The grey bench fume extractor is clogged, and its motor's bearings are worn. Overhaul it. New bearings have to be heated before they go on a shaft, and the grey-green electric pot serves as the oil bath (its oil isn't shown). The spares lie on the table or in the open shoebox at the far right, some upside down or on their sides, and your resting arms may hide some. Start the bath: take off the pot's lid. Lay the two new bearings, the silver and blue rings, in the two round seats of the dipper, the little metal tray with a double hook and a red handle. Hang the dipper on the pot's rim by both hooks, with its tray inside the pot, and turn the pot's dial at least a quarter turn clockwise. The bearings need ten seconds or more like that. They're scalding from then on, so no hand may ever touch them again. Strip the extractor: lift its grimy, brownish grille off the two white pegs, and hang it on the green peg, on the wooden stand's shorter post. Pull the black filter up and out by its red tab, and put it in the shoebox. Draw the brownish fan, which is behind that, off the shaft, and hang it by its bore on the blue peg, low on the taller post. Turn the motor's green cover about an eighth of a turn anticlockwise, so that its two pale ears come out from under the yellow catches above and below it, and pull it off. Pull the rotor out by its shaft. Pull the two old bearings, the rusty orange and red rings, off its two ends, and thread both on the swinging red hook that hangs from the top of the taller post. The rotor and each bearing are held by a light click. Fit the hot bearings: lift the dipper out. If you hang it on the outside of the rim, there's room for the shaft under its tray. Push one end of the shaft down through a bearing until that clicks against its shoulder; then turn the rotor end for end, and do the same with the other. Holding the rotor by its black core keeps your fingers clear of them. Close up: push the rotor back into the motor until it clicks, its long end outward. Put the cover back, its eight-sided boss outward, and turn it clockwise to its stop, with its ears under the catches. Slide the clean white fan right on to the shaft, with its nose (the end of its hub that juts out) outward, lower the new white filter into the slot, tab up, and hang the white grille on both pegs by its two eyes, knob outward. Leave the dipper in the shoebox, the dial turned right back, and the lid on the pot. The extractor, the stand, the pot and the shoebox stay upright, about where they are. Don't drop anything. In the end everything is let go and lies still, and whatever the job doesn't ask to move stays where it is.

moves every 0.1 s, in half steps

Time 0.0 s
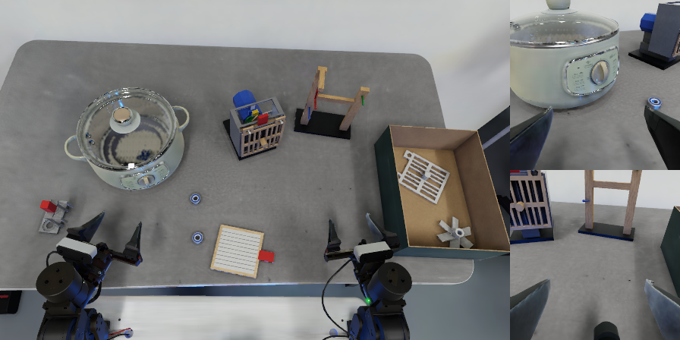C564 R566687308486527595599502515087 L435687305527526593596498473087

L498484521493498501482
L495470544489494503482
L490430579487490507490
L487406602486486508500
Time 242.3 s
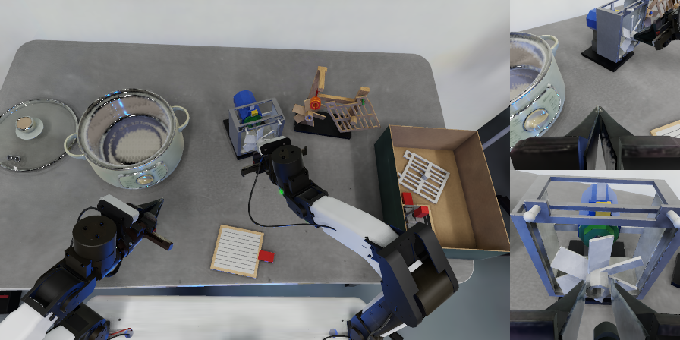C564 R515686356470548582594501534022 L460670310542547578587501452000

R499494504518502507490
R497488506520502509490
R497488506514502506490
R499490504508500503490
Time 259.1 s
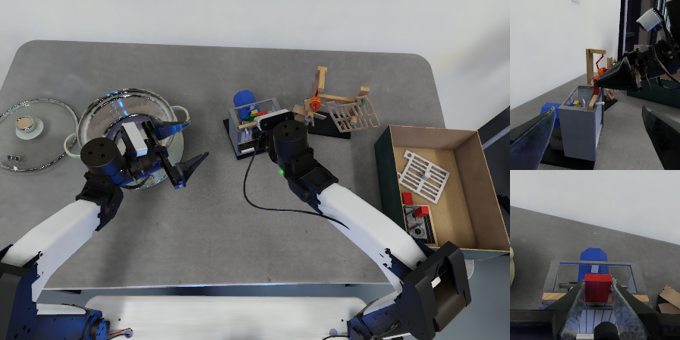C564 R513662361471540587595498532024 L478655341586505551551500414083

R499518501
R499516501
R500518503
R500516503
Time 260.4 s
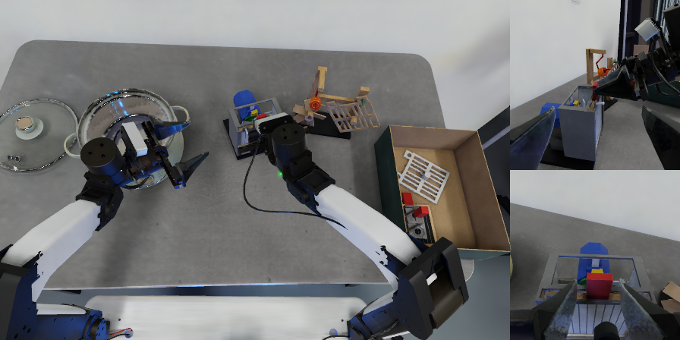C564 R513665361471540587595498532037 L478655341586505551551500414083

hold
hold
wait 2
R507486482
R513474462
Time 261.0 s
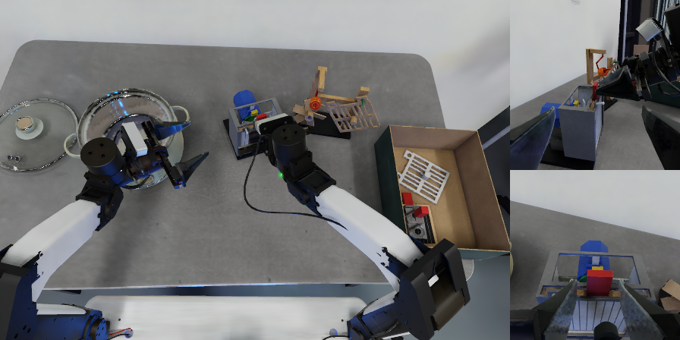C564 R513664359471541587595498533037 L478655341586505551551500414083

R542464454494492491500
R570466457489484483500
R605478471481472466500
R622486479475462454500
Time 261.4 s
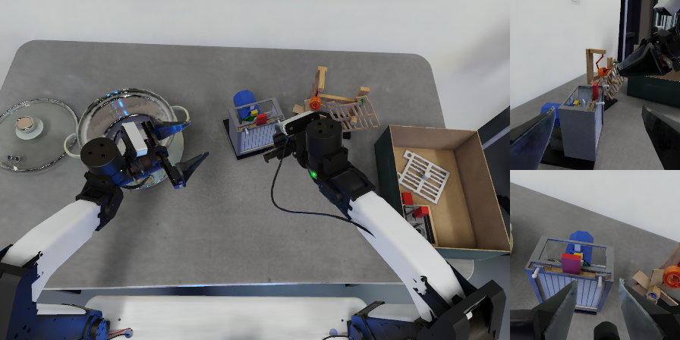C564 R528657354468551580590489542037 L478655341586505551551500414083

R630498480471456450500
R628506474470452449500
R626516472468450450500
R626524472468450450500
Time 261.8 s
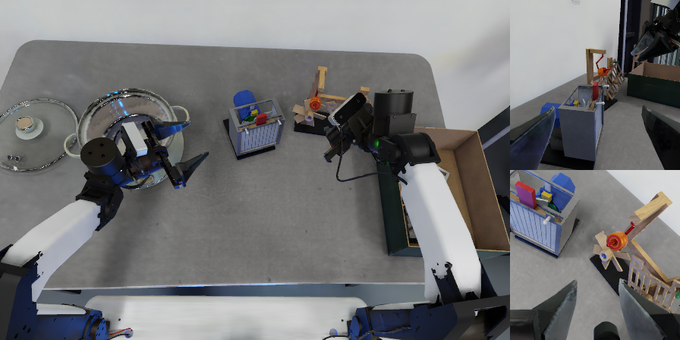C564 R555656352470573561570474566037 L478655341586505551551500414083

R626534472468450453500
R626538472468450453500
R622548474470452454500
R622552474471452456500
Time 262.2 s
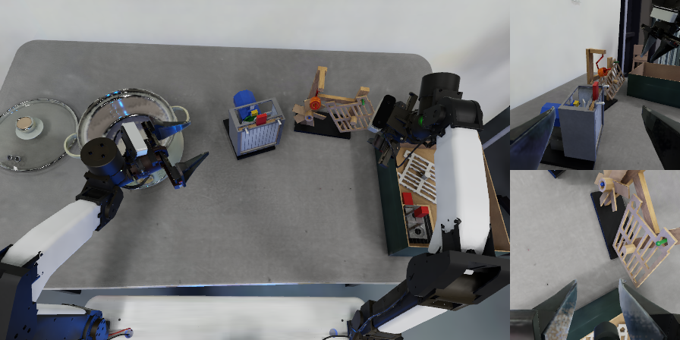C564 R580662350480590539542472586037 L478655341586505551551500414083

R622560477471454456500
R621564478471456456500
R618570481472458457500
R616572482472460460500
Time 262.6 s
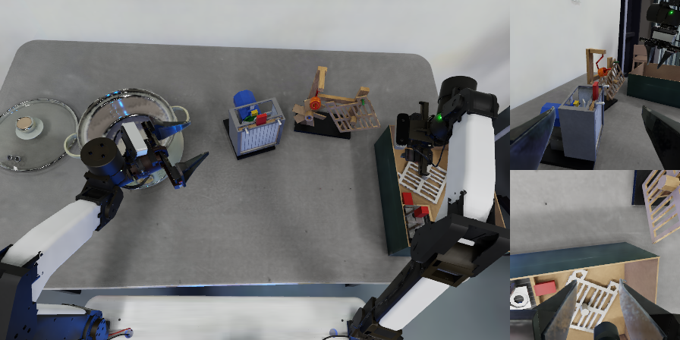C564 R603675347499598520511480597037 L478655341586505551551500414083

R616576485474460461500
R616576488475462460500
R602570490478466466500
R589564492479470470500
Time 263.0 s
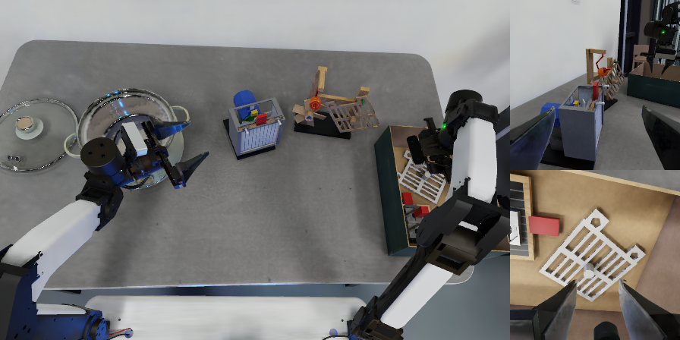C564 R624688346519598508488495599037 L478655341586505551551500414083

R557552495488480481500
R533546496492488491500
R514538497496494499500
R509536497
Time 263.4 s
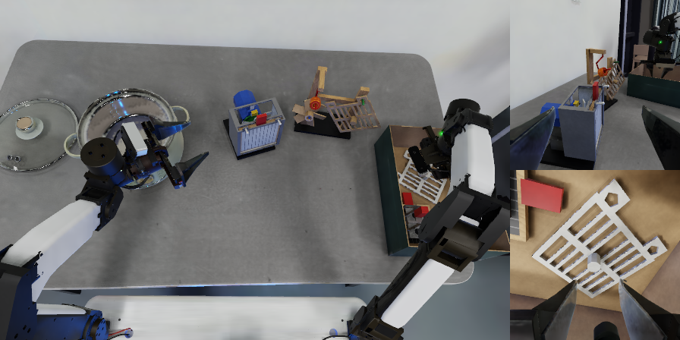C564 R630696346525597506480499598037 L478655341586505551551500414083

R501524496
R500514494
R499508493
R499506493
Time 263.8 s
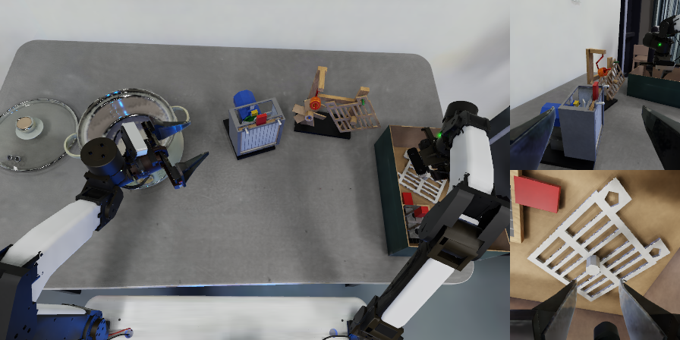C564 R631697346525597506480499598037 L478655341586505551551500414083

R497506491
R496506493
R496506493
R499504496
R497502497
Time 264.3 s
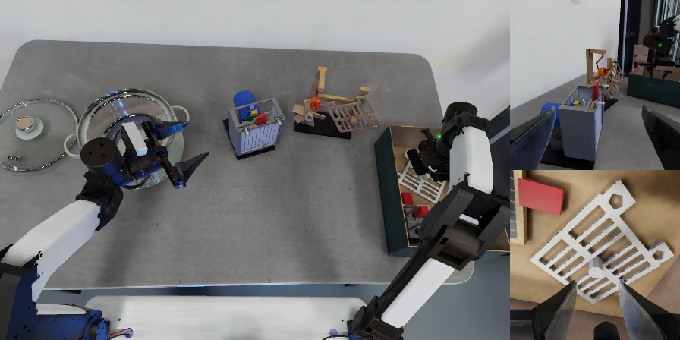C564 R630698345525597505480500598037 L478655341586505551551500414083

hold
hold
hold
R504516501
R510534502
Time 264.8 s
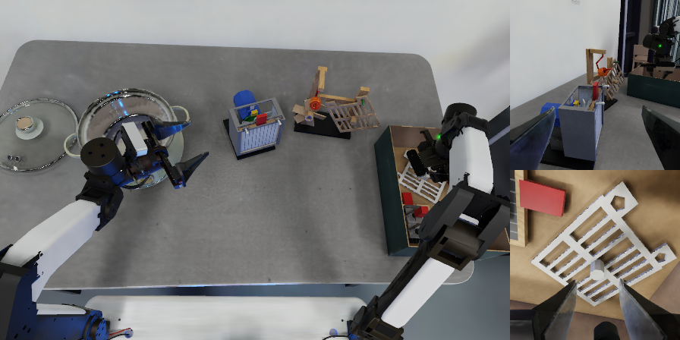C564 R631700345524597504480501598037 L478655341586505551551500414083

R514544503
R514544506
R511532509
R508524509
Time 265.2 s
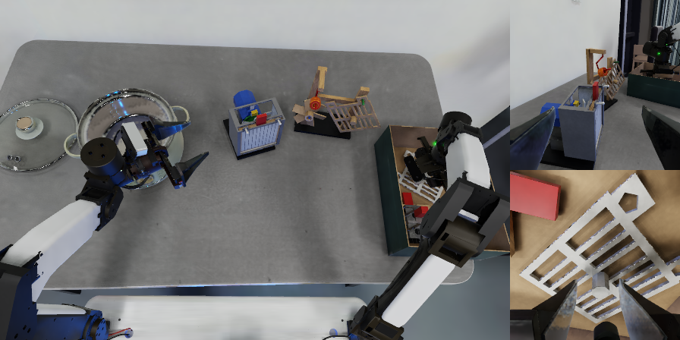C564 R633707345524597504480501598037 L478655341586505551551500414083

R504512507
R501506504
R500502503503498500463
R500500503503498500463
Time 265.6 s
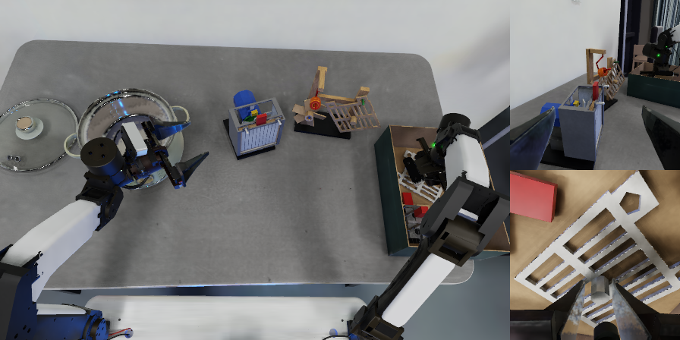C564 R633709345524597505479500598020 L478655341586505551551500414083

R501498504503500500476
R500498500500500500485
R501498501500500500485
R501498501500500500485
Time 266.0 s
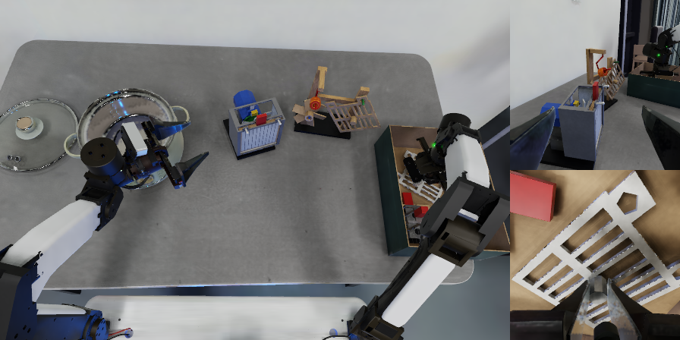C564 R633708346524597505479500598016 L478655341586505551551500414083

hold
hold
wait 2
R500476500
R499452499
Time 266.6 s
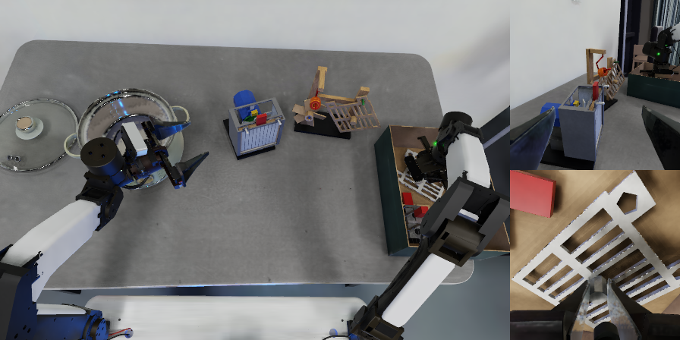C564 R633706346524597505479500598016 L478655341586505551551500414083

R499420490
R496398482
R488378473503502503490
R479370464504502504490
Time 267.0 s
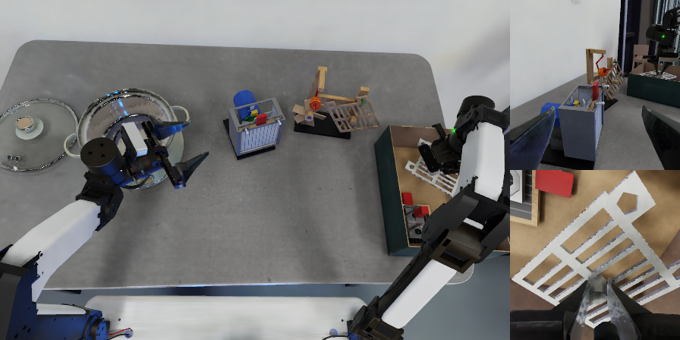C564 R633687344524597507480498598016 L478655341586505551551500414083

R461370463508504509490
R447374462513506513490
R426388466519508520490
R409398469525510523490
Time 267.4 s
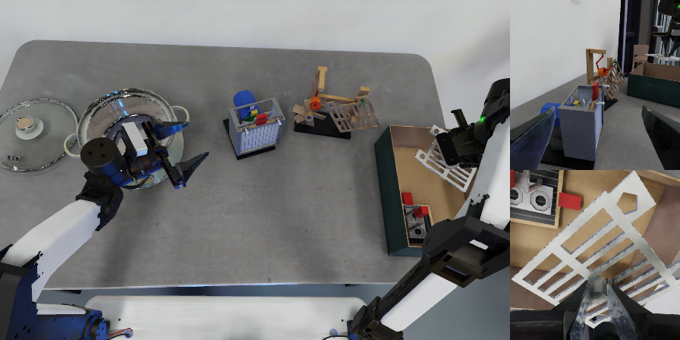C564 R624664338517597515484487598016 L478655341586505551551500414083

R386418480533514529490
R373434487538516533490
R363458496543518536490
R361472506547520538490
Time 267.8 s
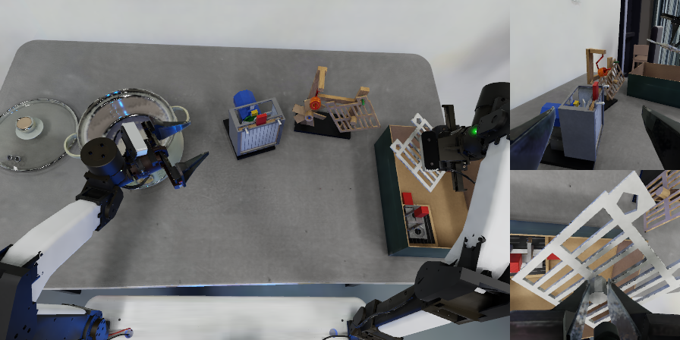C564 R600654334500593536497464593016 L478655341586505551551500414083

R360488513550522538490
R364496518552522539490
R367506523552522539490
R368510527552522539490
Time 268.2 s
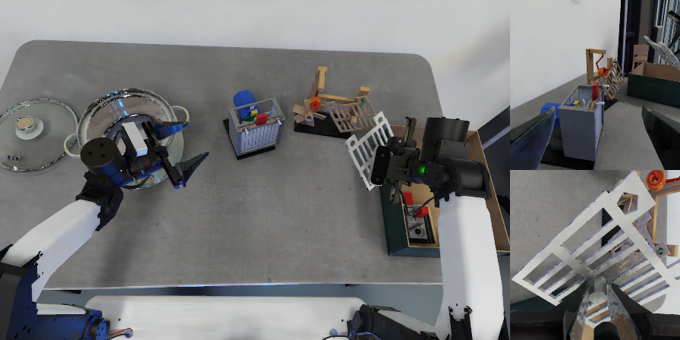C564 R573657334486579560516442580016 L478655341586505551551500414083

R372516529552524539490
R378518529552526539490
R382520531552526539490
R383520532553526540490
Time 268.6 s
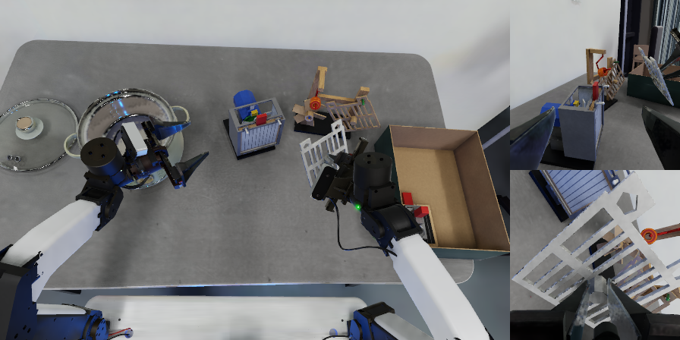C564 R548668336480558579536429561016 L478655341586505551551500414083

R388522533553526540490
R389526532553524540490
R399530531549522539490
R409530530546522539490
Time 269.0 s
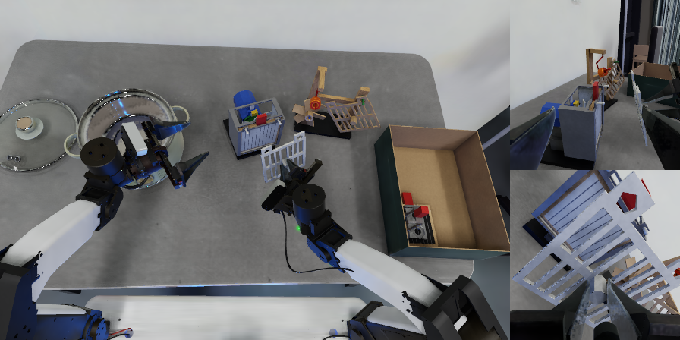C564 R526682341481534592553425539016 L478655341586505551551500414083

R437518530538518533490
R461508529529514527490
R481488535519508520490
R487480541513506513490
